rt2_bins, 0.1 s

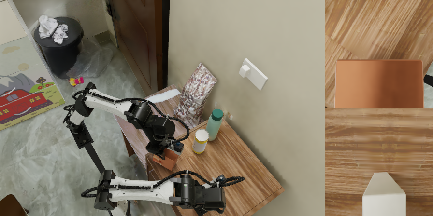R 295 -405 322, 42 2 -91, 3 -100 0, 16. L 277 -175 293, 19 -43 -88, -87 -49 5, 45. Camera 46 -520 1285, 28 46 -84, 85 -52 0

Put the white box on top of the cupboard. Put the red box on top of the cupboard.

0 128 127 125 127 129 128 223 128 127 125 128 128 129 145
